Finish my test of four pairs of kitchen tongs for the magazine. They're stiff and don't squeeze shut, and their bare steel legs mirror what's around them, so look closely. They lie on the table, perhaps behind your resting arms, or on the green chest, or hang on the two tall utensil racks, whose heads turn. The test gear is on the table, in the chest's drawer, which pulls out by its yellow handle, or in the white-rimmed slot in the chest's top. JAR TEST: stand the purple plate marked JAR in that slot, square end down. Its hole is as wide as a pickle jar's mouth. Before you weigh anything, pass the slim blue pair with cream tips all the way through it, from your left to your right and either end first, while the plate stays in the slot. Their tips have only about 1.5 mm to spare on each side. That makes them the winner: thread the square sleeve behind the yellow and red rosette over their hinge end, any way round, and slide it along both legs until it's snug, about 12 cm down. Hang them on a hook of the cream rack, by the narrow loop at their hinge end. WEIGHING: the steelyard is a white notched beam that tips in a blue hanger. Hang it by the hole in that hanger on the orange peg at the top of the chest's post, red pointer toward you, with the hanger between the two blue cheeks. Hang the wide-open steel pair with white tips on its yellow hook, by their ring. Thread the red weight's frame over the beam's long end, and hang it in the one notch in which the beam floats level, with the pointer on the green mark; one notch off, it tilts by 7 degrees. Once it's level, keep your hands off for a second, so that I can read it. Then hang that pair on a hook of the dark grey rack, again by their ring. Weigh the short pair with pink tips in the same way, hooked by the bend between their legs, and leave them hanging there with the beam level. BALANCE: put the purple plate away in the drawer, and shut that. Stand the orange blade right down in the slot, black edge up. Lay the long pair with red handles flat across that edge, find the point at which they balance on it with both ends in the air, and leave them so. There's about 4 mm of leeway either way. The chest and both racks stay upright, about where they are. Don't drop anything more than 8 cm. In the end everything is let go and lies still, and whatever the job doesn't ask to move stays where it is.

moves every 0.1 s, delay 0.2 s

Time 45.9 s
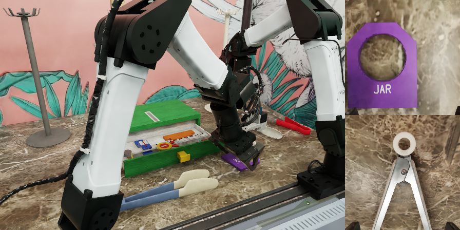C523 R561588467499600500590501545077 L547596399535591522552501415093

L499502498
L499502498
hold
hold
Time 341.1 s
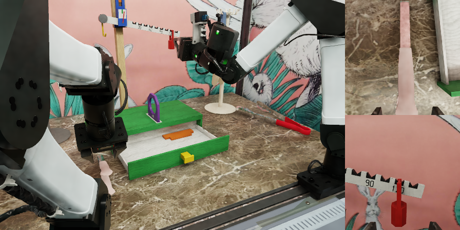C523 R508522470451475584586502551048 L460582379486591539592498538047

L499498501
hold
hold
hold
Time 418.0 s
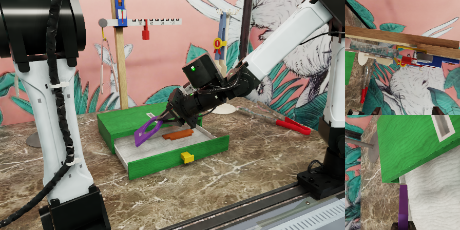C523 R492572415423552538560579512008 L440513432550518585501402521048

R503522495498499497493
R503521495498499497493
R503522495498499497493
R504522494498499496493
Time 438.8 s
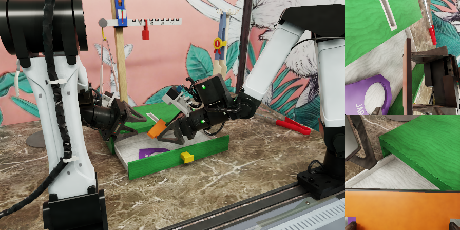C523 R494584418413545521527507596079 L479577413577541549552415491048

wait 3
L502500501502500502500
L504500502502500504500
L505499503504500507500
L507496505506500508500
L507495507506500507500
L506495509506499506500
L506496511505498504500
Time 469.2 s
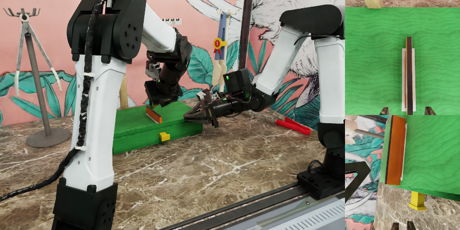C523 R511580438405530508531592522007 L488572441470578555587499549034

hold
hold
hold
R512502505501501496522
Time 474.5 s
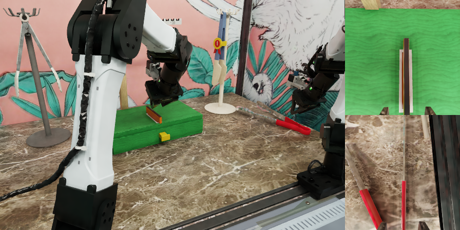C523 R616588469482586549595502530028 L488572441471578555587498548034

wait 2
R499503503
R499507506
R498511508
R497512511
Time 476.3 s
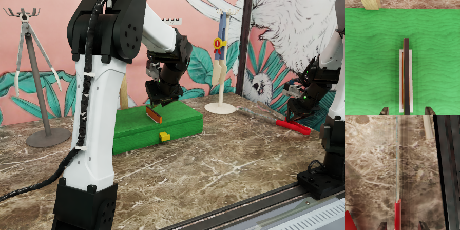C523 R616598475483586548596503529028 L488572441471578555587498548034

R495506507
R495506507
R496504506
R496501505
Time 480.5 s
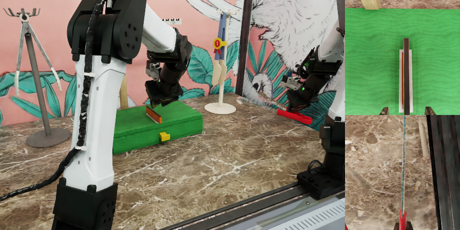C523 R614591477483585549595501530003 L488572441471578555587498548034

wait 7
R487498493499494501498 L504502495504504504500
R473493487498488502498 L507504491508507507500
R469491485497486503498 L507503489509508507500
R461489481496482504498 L510492490513510507500
R459490478495480505498 L511481495519511507500
R463492479495482504498 L509479496519509506500
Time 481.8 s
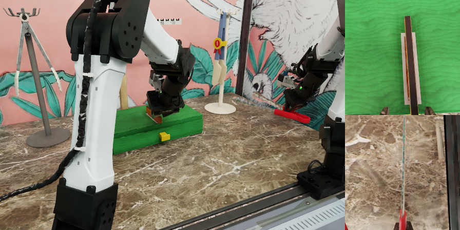C523 R608589475479586547593502538003 L489579437470577556590504542034

R461489479496481505498 L511482494520510508500
R459486479496480505498 L513484493521512509500
R468488484497485505498 L509484494517509507500
R466485487497485505498 L511481494519510506500
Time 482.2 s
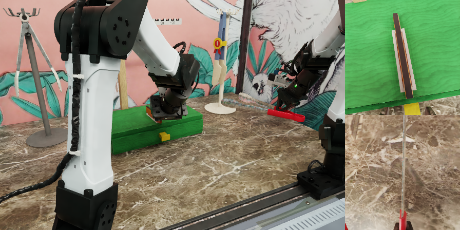C523 R598587469470587539585505553003 L492580433471567568594507532034

R464481490498484505498 L512478494522511506500
R456477492499482505498 L513482486523513509500
R452475492500481506498 L515483485524514510500
R466481494499486505498 L512477494520509505500
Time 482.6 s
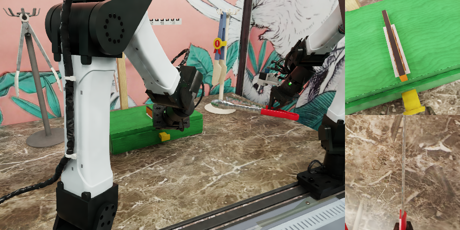C523 R588584466462587532575509565003 L494582427475557578597514521034

R466484494499487504498 L510473496520508503500
R463485494499486504498 L510473496520508502500
R454484494499483504498 L510480488518509504500
R465488495498487503498 L508482492515507503500
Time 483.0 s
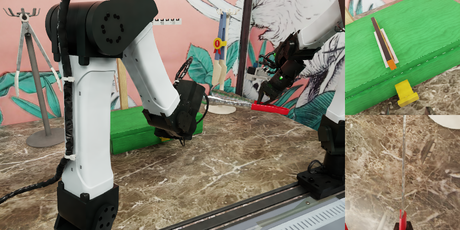C523 R577579465455585527565510576003 L497583423480544588597521511034

R466491495497487502498 L509481492515507502500
R464494493496486501498 L508485489515507503500
R455493493497483501498 L509491482514509505500
R466495494497487501498 L507491487511507504500
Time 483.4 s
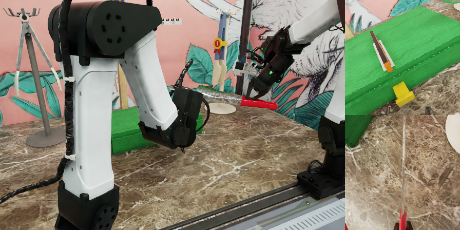C523 R565575464451584522553509584003 L499580420486533593596526506034

R468495493497488501498 L505486494510504501500
R465494492497487501498 L503483500509502498500
R456493491497484500498 L502488499506501497500
R466495492497487501498 L501493497504501498500
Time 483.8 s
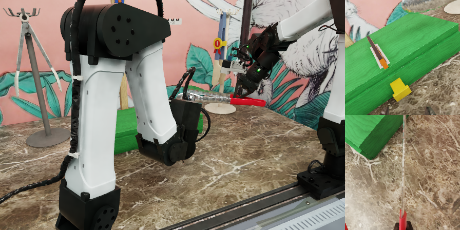C523 R554573463449584515541509591003 L501581417490526596595531502034

R468496491497487500498 L501495497503501498500
R467496489497486499498 L501496497
R458494490498483499498 L501497498
R452494486498481499498 L501498499
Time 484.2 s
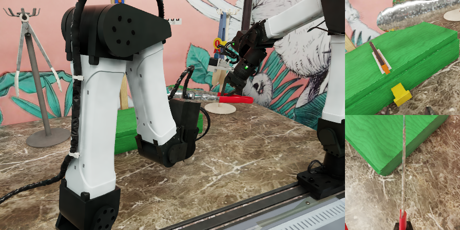C523 R543571462447584509529508595003 L501579417491522597595530502034

R455496486498482498498
R458497486498483497498
R473500488497488497498
R473502488497488497498
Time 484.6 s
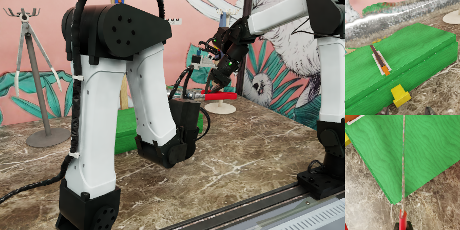C523 R528567460446584501511506599003 L502578417491521597596529502034

R470503488498487496498
R468503490498487496498
R464504489499486496498
R465505491499486496498
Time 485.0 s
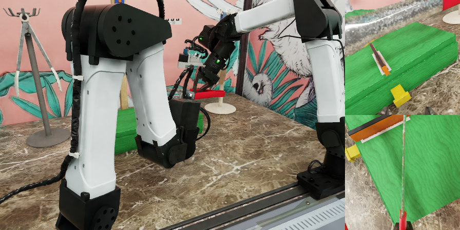C523 R517566458447585495499505600003 L502578417491521597596529502034

R464506495500487496498
R466508496500488496498
R479509494499492495498
R485511497498494495498
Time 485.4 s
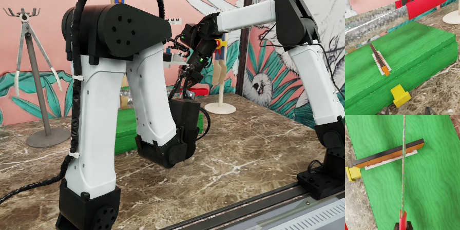C523 R503565458448585491485502599003 L502578417491521597596529502034

R489512500498496496498
R487512503499496497498
R492517499498497497498
R496519496498497497498
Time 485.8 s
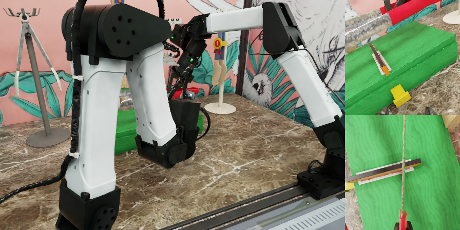C523 R497566459449585490480500598003 L502578417491521597596529502034

R498519494498498497498
R499520495498498497498
R499521495498498497498
R498520496498498497498
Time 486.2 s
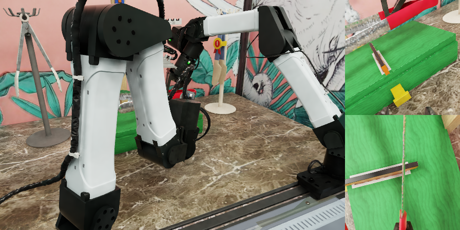C523 R495568460450586490479500598003 L502578417491522597596529502034

R498520496498498498498
R498518495498498498498
R499517495498498497498
R499513495498498497498
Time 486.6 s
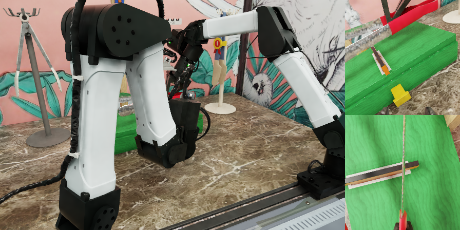C523 R495570460450586490479499598003 L501578417491522597596529502034

R498511495498498498498
R498511495498498498498
R498511495498498498498
R499510496498499498498
R500507497
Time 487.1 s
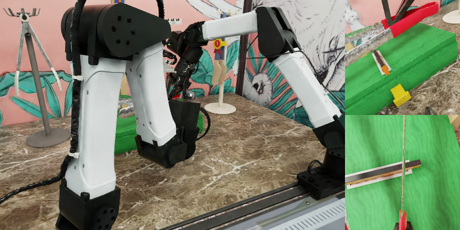C523 R495572460450586489479500598003 L501578417491522597596529502034

R501502498
hold
hold
R500502500500500499498
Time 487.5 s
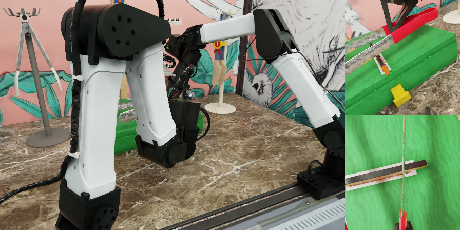C523 R494574459452587488478501597003 L501578417491522597596529502034

R500505502500501498498
R499507503500501497498
R499507503
R499505503
R500503502
R499501502
R499501502
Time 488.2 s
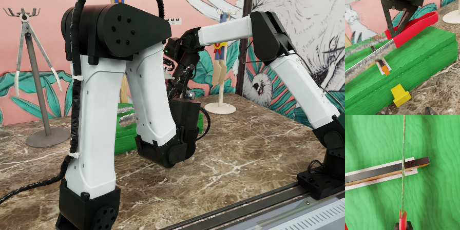C523 R494577459454588487478502598003 L501578417491522597596529502034

R499501502
R499501502
R499501502
R499501502
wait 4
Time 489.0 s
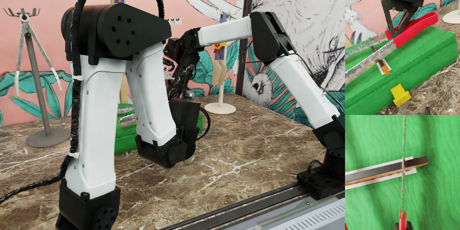C523 R494577459454588488478502598003 L501578417491522597596529502034

R500500500
R501501500
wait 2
R501502499
R502502498
R502502498
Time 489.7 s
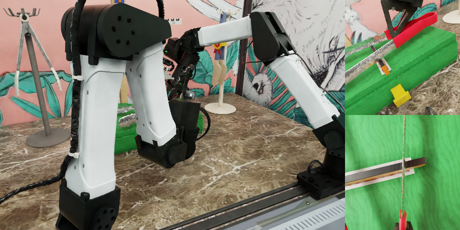C523 R494577460453588489478501598003 L502578417491522597596529502034

R502501498
R502501499
R503501499
R503501499
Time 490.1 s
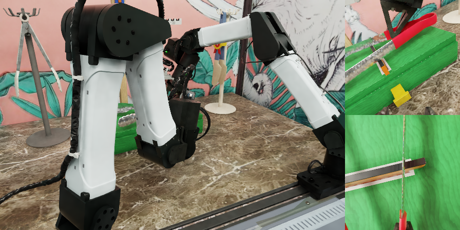C523 R494578460453587488478501598003 L502578417491522597596529502034

R503501499
R503501499
R504501499
R503501499
R503501499
R503501500
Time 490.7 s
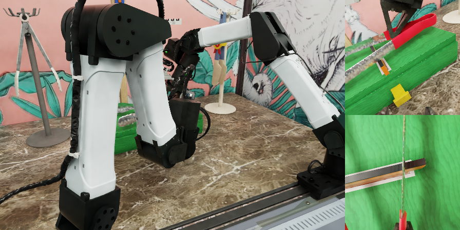C523 R494578460452587488478501598003 L502578417491522597596529502034

R502500500
hold
R501500500500500499527
R500500500500500500527
R500496501500500501518
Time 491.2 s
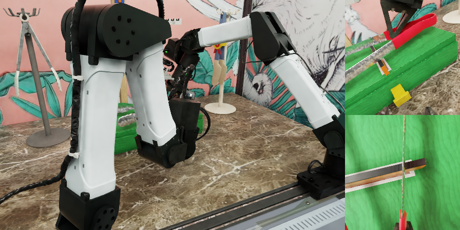C523 R494578460453588489479501598007 L502578417491522597596529502034

R498490502500500503500
R499486503500499504500
R501483503500499504500
R501479505501499505500
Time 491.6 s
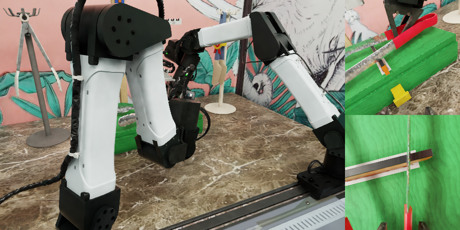C523 R496579459457589488479503598028 L502578417491522597596529502034

R500475505502499505500
R503464507502499506500
R507453510503500507500
R506456511503500508500
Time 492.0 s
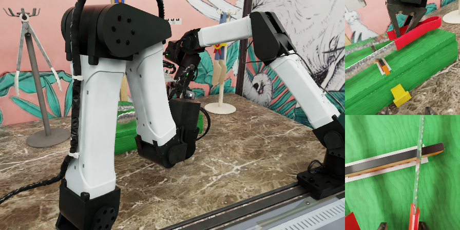C523 R498579458459590486479506597028 L502578417491522597596529502034

R503464509503500507500
R499474505502499507500
R495480503502498507500
R495482504502498507500
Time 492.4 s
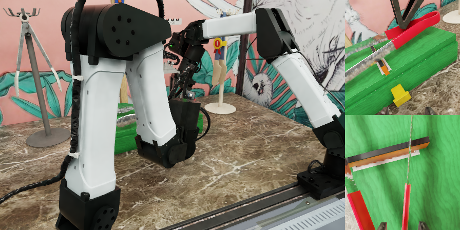C523 R500572459458590487480505598028 L502578417491522597596529502034

R494482504502499507500
R494482504502499507500
R495484504502500506500
R496488504502500504500
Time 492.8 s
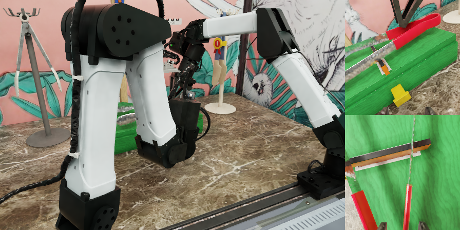C523 R500571459458590487478504598028 L502578417491522597596529502034

R497495503
R498501502
R500504500
R500505500
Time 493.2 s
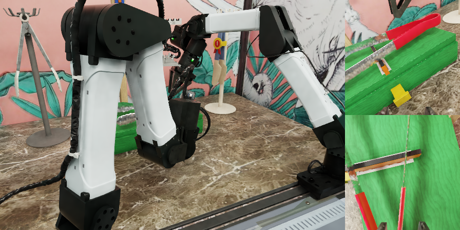C523 R499567460453588488478501598028 L502578417491522597596529502034

R500505500
R501505499
R501505500
R501505499
R501505499
R501505499
R501504499
R501504499
R501504499
R501504499
R501503500
R500502500
hold
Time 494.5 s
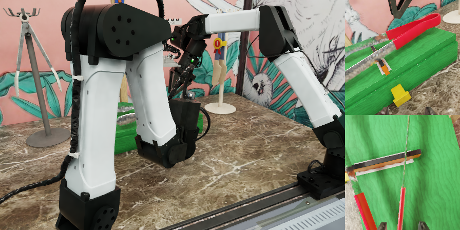C523 R499567460453588488478501598028 L502578417491522597596529502034

hold
R510497499500504501540 L489493493498499499540
R519493497500507502540 L478485486496498497540
R522487496501508503540 L474484484495497496540
R522471501505511507526 L470489482492497496520
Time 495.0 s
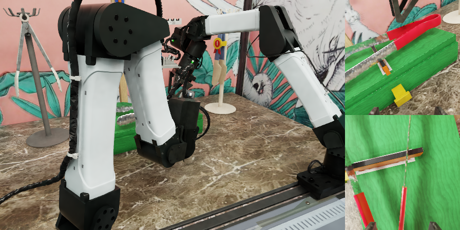C523 R501570459455588487479503598057 L501576416492522597596529502063

R522465503507512509516 L467500480488497499512
R520470501506512508500 L469509479486497501500
R519474502505512508500 L471508479487498500500
R517479503504511507500 L474512480486498501500
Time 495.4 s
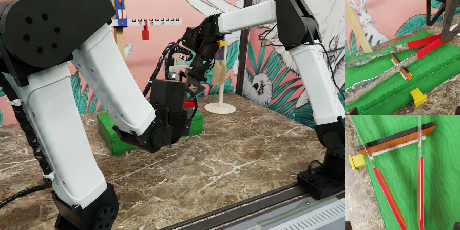C523 R510567456452587491487504599092 L492565410490521597598521506093

R517482502504510506500 L474514480486498501500
R514482503504509506500 L479514483487499501500
R512482502504508506500 L487518488489500502500
R511482503504508505500 L493519493490500502500
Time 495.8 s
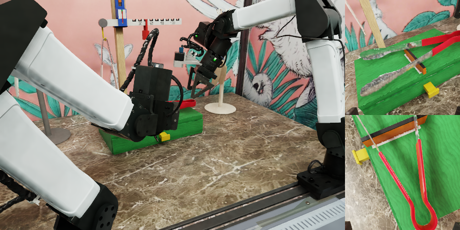C523 R517564455449586497496502600092 L484561405488526596598517507093

R511483503504507505500 L497518497492500502500
R510484503504506504500 L497514498494500502500
R509485503503506504500 L497510500496500501500
R508486502503506504500 L498508500497499501500
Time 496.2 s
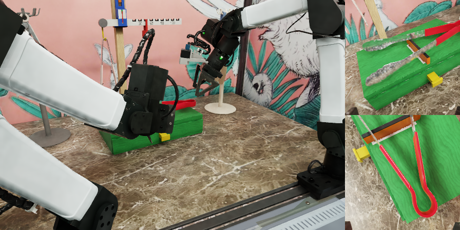C523 R520562454446584501502500600092 L482563403488532594598519506093

R508487502503506504500 L498507500
R508487502503505504500 L499505500
R505487504503504504500 L499502500
R503488504503503503500
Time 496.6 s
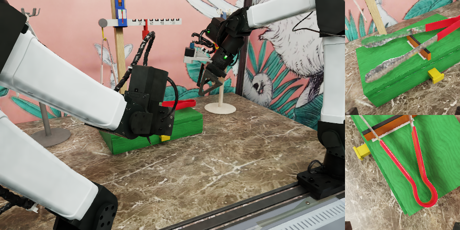C523 R523561453445584503506500600092 L482565403488534593598519506093

R501489504503503503500
R501490503503502503500
R501490503503502502500
R501489503503502502500
